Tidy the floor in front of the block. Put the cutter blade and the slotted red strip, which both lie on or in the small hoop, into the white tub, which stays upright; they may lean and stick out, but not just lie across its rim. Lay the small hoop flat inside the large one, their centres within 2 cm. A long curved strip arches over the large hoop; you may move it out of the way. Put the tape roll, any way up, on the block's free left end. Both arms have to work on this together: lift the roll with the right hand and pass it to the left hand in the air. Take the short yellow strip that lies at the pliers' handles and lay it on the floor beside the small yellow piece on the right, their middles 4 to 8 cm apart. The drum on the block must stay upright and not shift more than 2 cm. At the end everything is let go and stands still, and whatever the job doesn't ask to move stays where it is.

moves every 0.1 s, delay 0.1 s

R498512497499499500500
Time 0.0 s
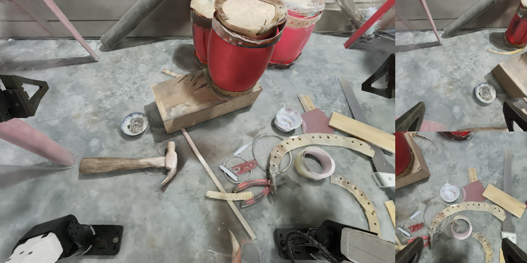C563 R589569308502588548600499498094 L412568309504555583600500496094

R496524493498498500500
R492545486496497500500
R488553483497495499500
R486558482498493498490
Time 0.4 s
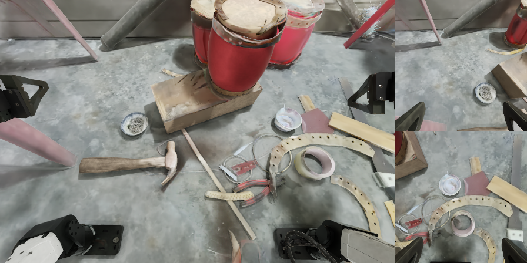C563 R588581304500592540600500499094 L412568309504555583600500496094

R486559485499492498490
R488560487499492498482
R488561489498491497487
R488561489497490497473
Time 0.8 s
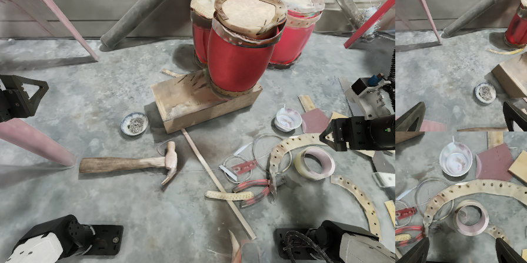C563 R583605295496595531600502505076 L412568309504555583600500496094

R489561489497490497479
R492549492498492497475
R494538496500493497485
R498517503502494497492
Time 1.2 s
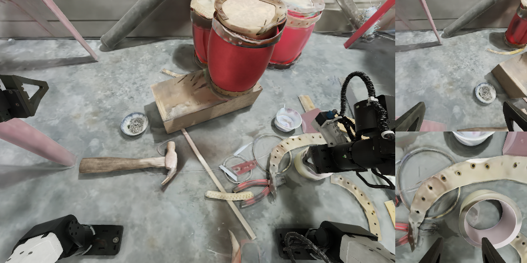C563 R578627288494597522599503513039 L412568309504555583600500496094

R500507504503496498500
R501501504502497498500
R501501501500498498500
R500502498
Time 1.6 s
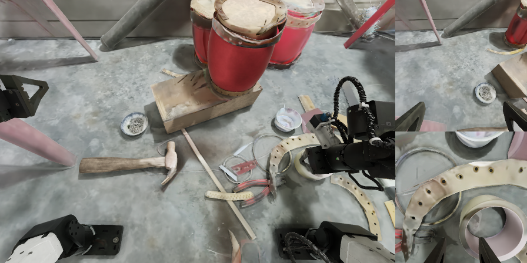C563 R578628290494597525599502515039 L412568309504555583600500496094

R500502497
R500502497
R500502497
R500502497
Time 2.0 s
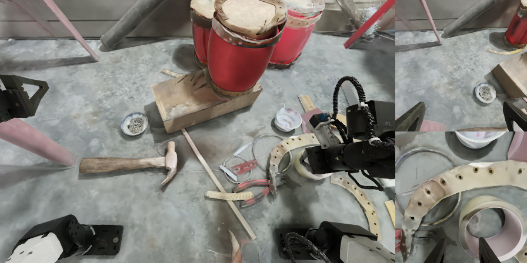C563 R578629290495597525599501516039 L412568309504555583600500496094

R500502497
R500501498
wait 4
R499513501501500500500
R498526503502500499500
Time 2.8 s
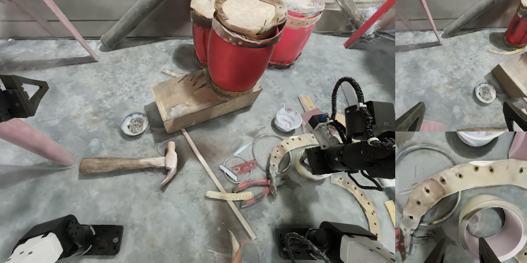C563 R578630289496597524599500516039 L412568309504555583600500496094

R498532504
R500527510504500499500
R502512516507501499500
R502504514506502499500
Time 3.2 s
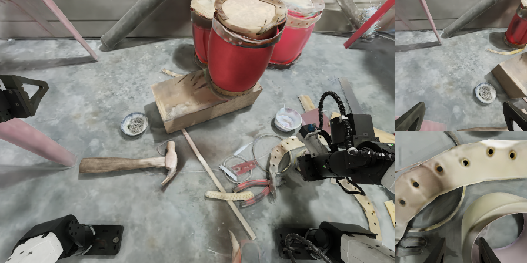C563 R578639287496598520598500518039 L412568309504555583600500496094

R501499512506502500481
R501498509504502500481
R501498507503501500481
R500499505503501500491
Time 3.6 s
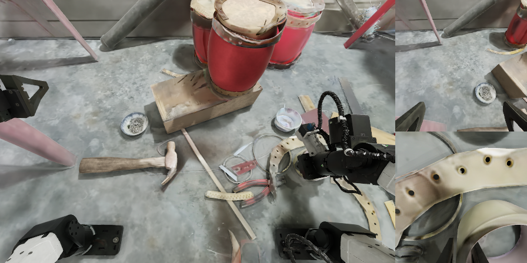C563 R578640289497597523598499518019 L412568309504555583600500496094

R500499504502501501493
R500499504502501501495
R500485504502501501495
R500471504
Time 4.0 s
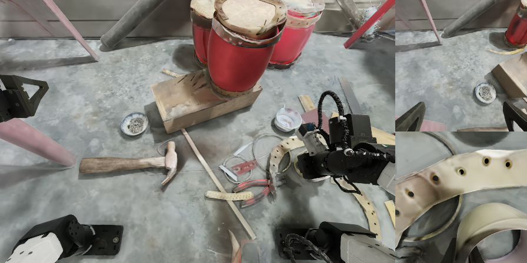C563 R578640289497597524598499518014 L412568309504555583600500496094

R500458504502501500504
R501447504
R500460501
R499477494
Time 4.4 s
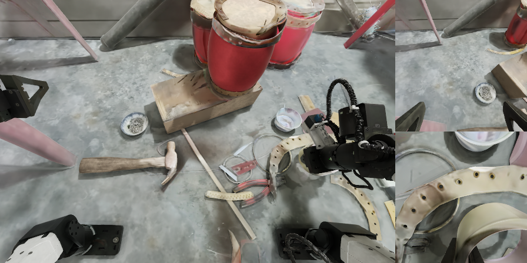C563 R578628293498596528598497518014 L412568309504555583600500496094

R499491491496501501500
R499492493
R499491497
R499490499
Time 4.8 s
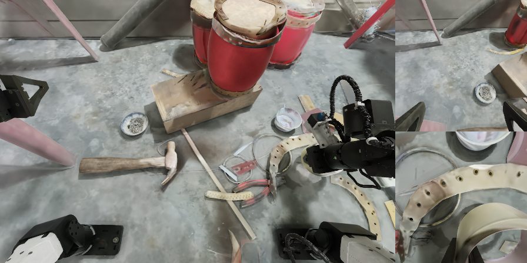C563 R578628290497597524598498518014 L412568309504555583600500496094

R499491501
R500492502
R500495501
R500498500
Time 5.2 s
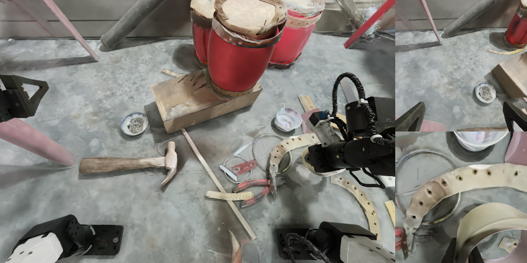C563 R578626290497597525599499517014 L412568309504555583600500496094

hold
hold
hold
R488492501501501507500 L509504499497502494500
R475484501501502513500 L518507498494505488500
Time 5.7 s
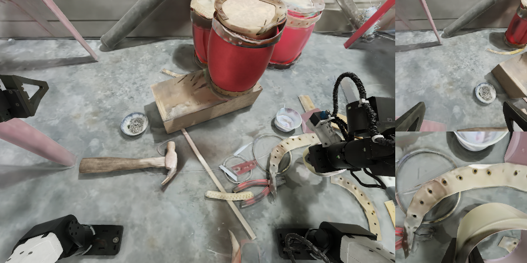C563 R578626290497597524599499516014 L412568309504555583600500496094

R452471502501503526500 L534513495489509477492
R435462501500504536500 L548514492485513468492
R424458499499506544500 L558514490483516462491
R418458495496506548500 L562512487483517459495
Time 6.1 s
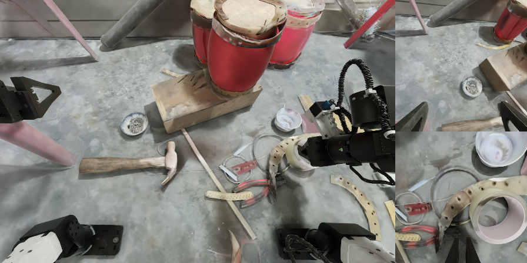C563 R563614293473591530596523515008 L420575309523563574597477490085

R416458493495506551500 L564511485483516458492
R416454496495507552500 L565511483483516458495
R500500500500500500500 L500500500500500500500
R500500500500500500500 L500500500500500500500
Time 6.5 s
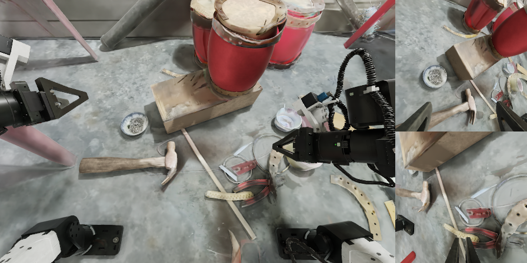C563 R544604291444577531582556511008 L434579307549561562584449484077

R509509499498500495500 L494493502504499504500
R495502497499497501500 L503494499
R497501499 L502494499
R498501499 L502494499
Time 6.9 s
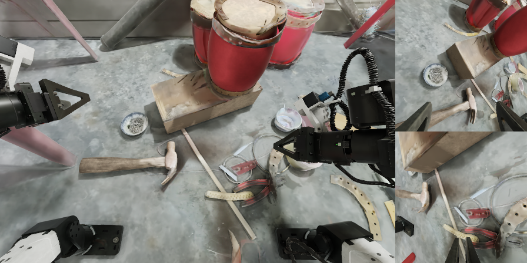C563 R546604291446578531584554509008 L433580308547563562586451485077

R498501499 L502494499
R507508501501496496514 L502494499
R516515502501494491500 L502494499
R533530503503489483500 L501494499
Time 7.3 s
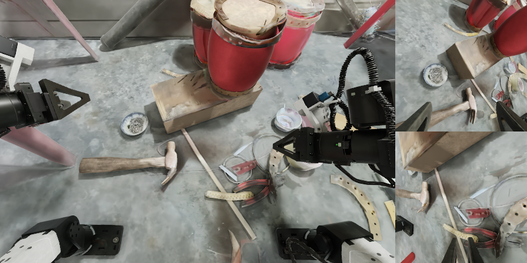C563 R546605291447579531585552512021 L433580307547562563586451485077

R548543505503486475495 L501494500
R558553504504483470509 L501495500
R560560500503481468510 L502496500
R552554498502482472516 L502496500
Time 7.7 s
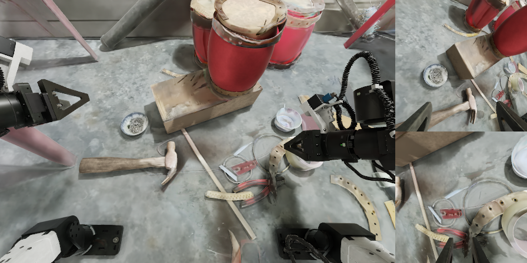C563 R562616294463588530593532520029 L433579307547562563586451484077

R543543501504483476509 L502496501
R527527503504487484505 L502497500
R516519502502491489500 L501498500
R508514501501494493500
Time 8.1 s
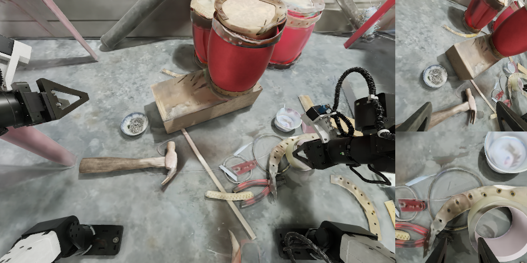C563 R571623294475592530594515532037 L433579307547561563586451484077

R506513498499496496500
R505513497498497497500
R504513496498498498500
R503512496498499498500
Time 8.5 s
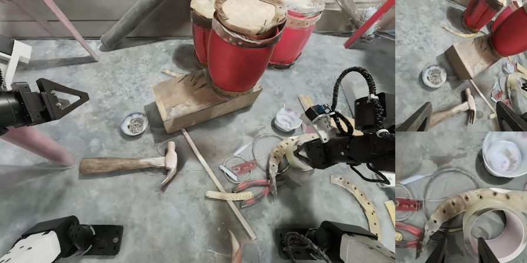C563 R572624295476592530593513535037 L434579307548561563585451483077

R502507498
R501502500
hold
hold
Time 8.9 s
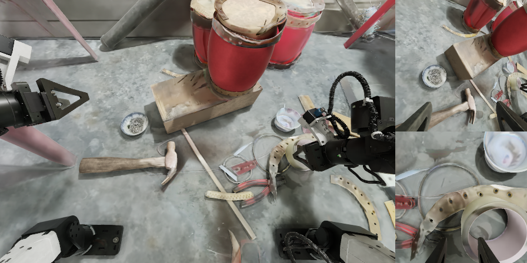C563 R572627294478593529593511535037 L434579307548561563585451483077

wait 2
R498512502498500501500
R497524505496500501500
R496530505496500501500
R495527506
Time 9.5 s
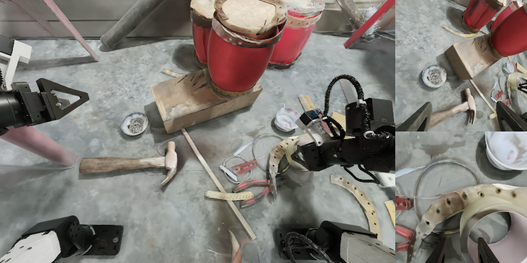C563 R572633294477594524593514535037 L434579307548561563585451483077

R496514507
R497505507503501500500
R498500506503502500482
R498499504501502500482
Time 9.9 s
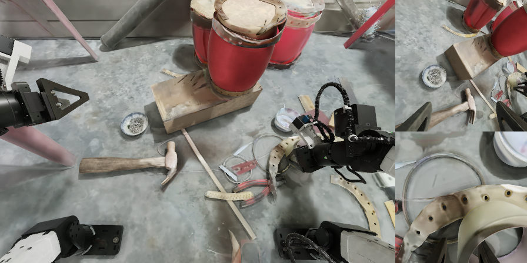C563 R572637295477594525592513536034 L434579307548561563585451483077

R498499501500502501482
R498499501500502501491
R498499501500501501492
R498499500500501501495
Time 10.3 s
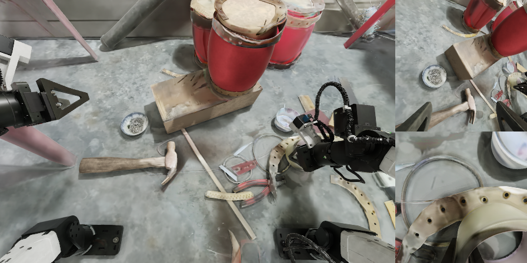C563 R572637295478594525593512535014 L434579307548561563585451483077

R498485501
R499471501
R499458501501499500504
R500448503
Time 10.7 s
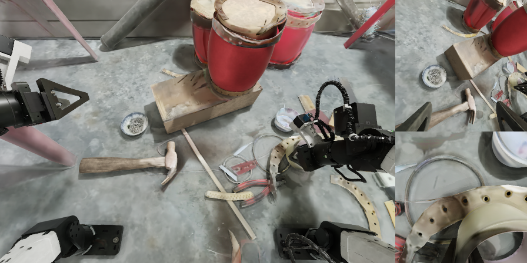C563 R571634295478594525593513534014 L434579307548561563585451483077

R500461500
R499478495
R499491492
R499492494
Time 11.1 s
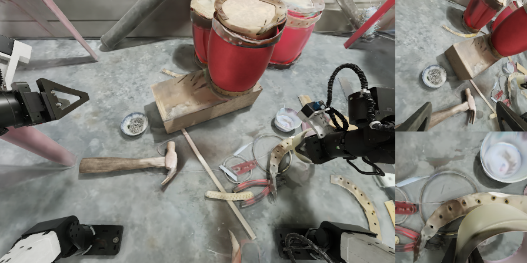C563 R572625297478594527593512534014 L434579307548561563585451483077

R500491498
R500491500
R500490502
R500492502
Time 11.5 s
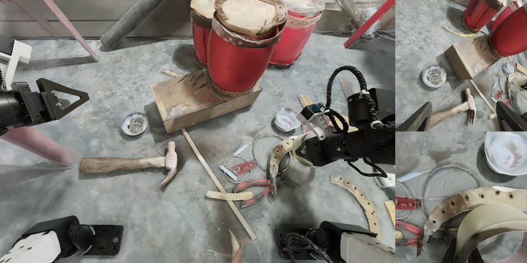C563 R571624295477594525593513534014 L434579307548561563585451483077

R500495502
hold
hold
hold
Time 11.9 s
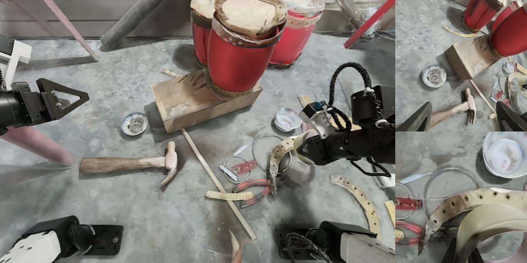C563 R571623295478594526593513534014 L434579307548561563585451483077

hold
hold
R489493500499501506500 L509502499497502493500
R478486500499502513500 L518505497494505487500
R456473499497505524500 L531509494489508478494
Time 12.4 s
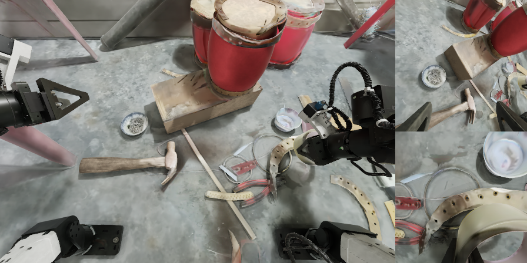C563 R570621296475593526593515535014 L435578307550560563584449482077

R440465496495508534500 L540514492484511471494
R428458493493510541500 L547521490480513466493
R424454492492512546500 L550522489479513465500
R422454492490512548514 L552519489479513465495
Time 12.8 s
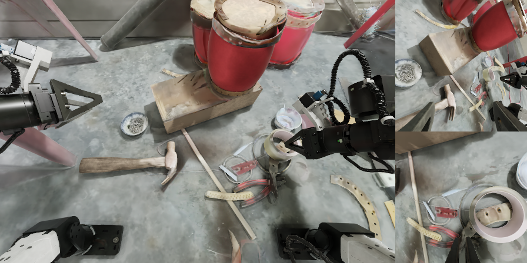C563 R552610295449582526585543530008 L447582305572550549565427480068

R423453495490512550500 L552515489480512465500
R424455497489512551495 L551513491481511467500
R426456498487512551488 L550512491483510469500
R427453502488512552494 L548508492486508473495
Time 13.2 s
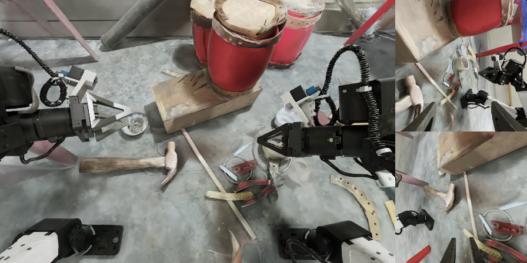C563 R529598292421555528560577520008 L464588300590532530537408488066

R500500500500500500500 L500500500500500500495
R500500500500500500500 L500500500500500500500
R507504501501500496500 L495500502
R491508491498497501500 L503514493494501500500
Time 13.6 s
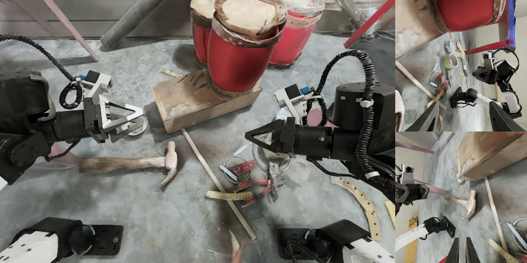C563 R524593293417547530553583517008 L467586301592526529531406486061

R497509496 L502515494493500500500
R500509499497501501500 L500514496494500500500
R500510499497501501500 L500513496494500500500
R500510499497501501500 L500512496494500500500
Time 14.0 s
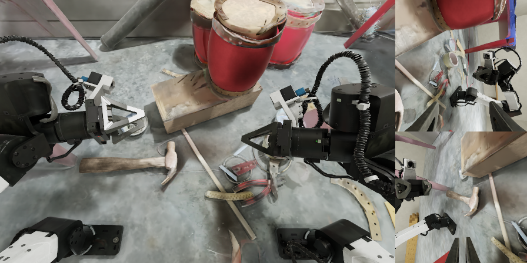C563 R523593291416547528552583518008 L468588300592526528531406486061

R500507500 L500510497495500500500
R499502502 L500507498496500500500
R499499502 L501504499
L501503499
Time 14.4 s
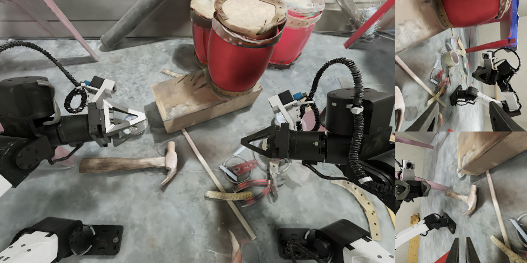C563 R523595291416547528552584515008 L468589299592527527531405489061

L500503499
L500503500
L500502500
hold
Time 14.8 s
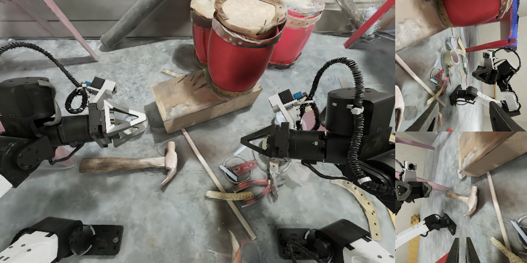C563 R523595291416546528552584516008 L468590299593527527530405490061

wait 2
R506506502499496491500
R512512504498492483500
R523522508496486469500
R533530510496481459500
R544541508495477450512
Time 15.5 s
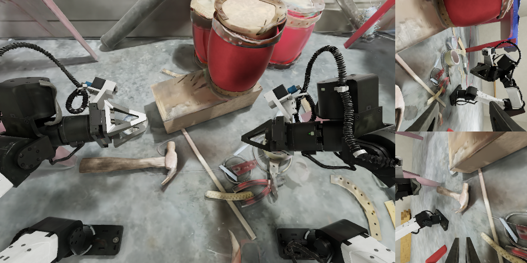C563 R525598295422559520562576517008 L468590299593527527530405490061

R552551503493474445512
R560557500492473442518
R564558501492472441512
R560549500492475448514
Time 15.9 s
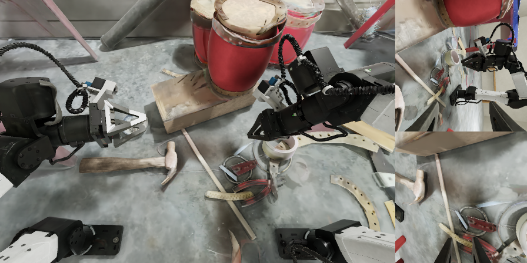C563 R536613302455589505586542530027 L468590299592527527530405490061

R553538500493477454508
R540519498495484468500
R528506496497489479500
R519498494497493487500
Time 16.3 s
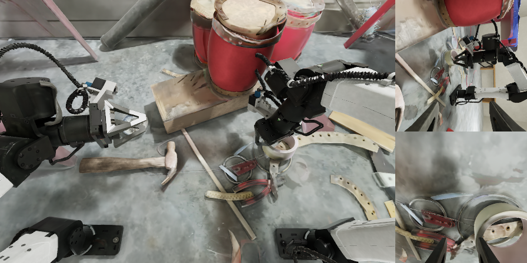C563 R547626304490599496589510545037 L468590299592527527531405490061

R514497493496494490500
R512496493496495491500
R511496492495496492500
R509498492495497493500
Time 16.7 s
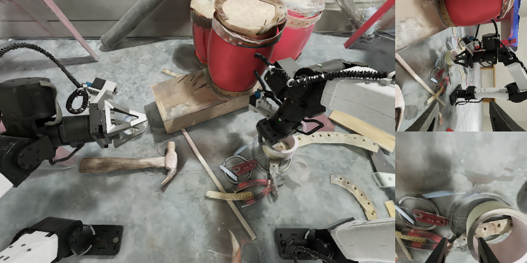C563 R549625304494600497588506547037 L468590299592527527531405490061

R507501491495498495500
R504502492496499497500
R502500495497499499500
R501500497
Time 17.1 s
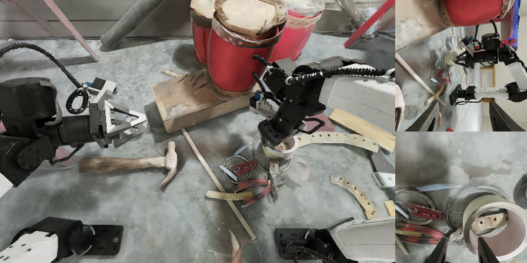C563 R551625302500600493587504549037 L468590299592527527531405490061

hold
hold
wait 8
R502510502503500500500
R505519503505500499500
